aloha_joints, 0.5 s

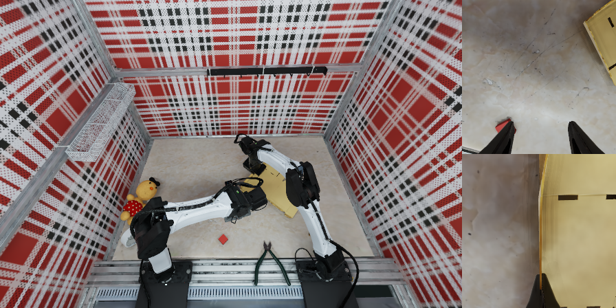R joints 30 138 120 -64 8 71, 444 -73 54, 19 -5 -98, -66 -75 -9, 1. L joints -64 99 76 -61 -21 -78, 202 35 123, 36 8 -93, 27 -96 2, 57. Camera -123 35 884, 64 1 -77, 0 -100 -2
[-1.116, 1.723, 1.328, -1.071, -0.371, -1.364, 0.60, 0.530, 2.408, 2.094, -1.114, 0.145, 1.245, 0.01]

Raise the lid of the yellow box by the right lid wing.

[-1.118, 1.727, 1.339, -1.106, -0.376, -1.367, 0.59, 0.652, 2.574, 2.337, -1.322, 0.182, 1.767, 0.00]
